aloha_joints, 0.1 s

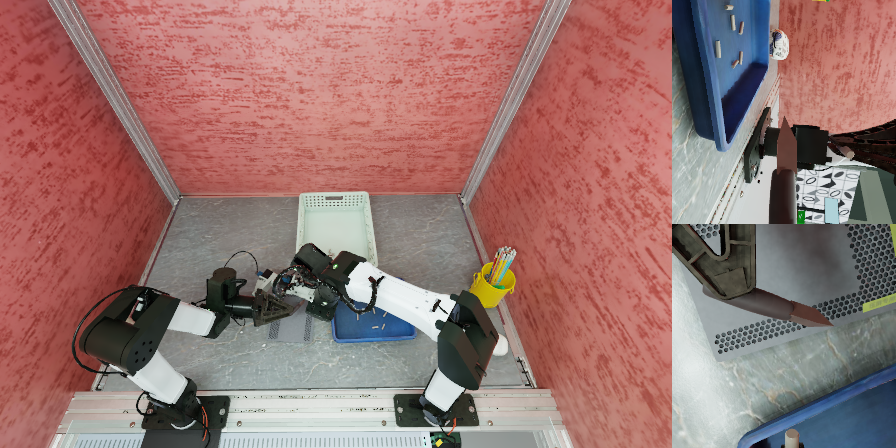R joints 53 95 79 -58 -1 -19, 215 -17 134, 15 23 -96, 94 -32 7, 3. L joints -18 95 22 46 73 -65, 218 65 103, -5 -99 -14, 2 -14 99, 10. Camera -133 -58 888, 64 -1 -77, -1 -100 0
[-0.311, 1.661, 0.384, 0.802, 1.277, -1.133, 0.10, 0.922, 1.652, 1.374, -1.017, -0.016, -0.331, 0.04]

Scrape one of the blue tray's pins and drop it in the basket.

[-0.311, 1.661, 0.384, 0.802, 1.277, -1.133, 0.00, 0.929, 1.668, 1.366, -0.952, -0.012, -0.150, 0.00]
